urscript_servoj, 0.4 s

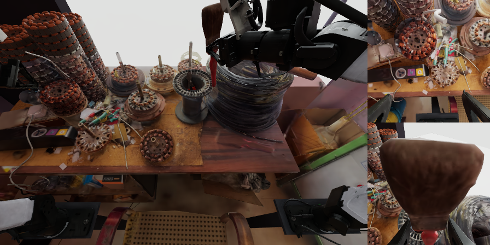R joints 43 93 91 -19 8 -2, 383 -73 341, 76 54 -36, 60 -80 8, 47. L joints 11 77 99 -84 6 12, 275 440 304, 48 0 -88, -3 -100 -2, 92. Camera -26 24 549, 59 -1 -81, -1 -100 1
servoj([0.7495, 1.6183, 1.5801, -0.3375, 0.1324, -0.0368]) # right
rq_move(124) # right
servoj([0.1977, 1.3462, 1.7253, -1.4718, 0.1007, 0.2128]) # left
rq_move(0) # left

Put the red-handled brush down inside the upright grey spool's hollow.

servoj([0.7725, 1.6977, 1.6730, -0.2538, 0.1726, 0.0142]) # right
rq_move(246) # right
